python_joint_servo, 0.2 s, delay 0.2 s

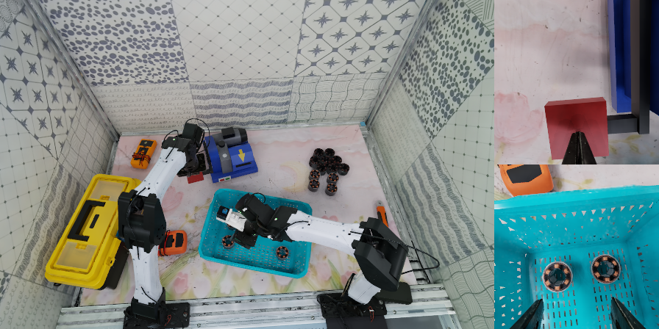R joints 55 94 62 -23 -6 -13, 230 46 104, 23 52 -82, 93 -37 2, 63. L joints -16 121 109 -61 -9 -22, 466 199 114, 29 6 -95, 14 -99 -2, 2. Camera -108 22 995, 56 -2 -83, -6 -100 -1
right.servo_j([0.959, 1.648, 1.083, -0.397, -0.100, -0.221])
right.gripper.move(0.063)
left.servo_j([-0.284, 2.114, 1.897, -1.056, -0.152, -0.389])
left.gripper.move(0.002)

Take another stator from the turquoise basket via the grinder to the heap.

right.servo_j([1.014, 1.708, 1.094, -0.335, -0.070, -0.213])
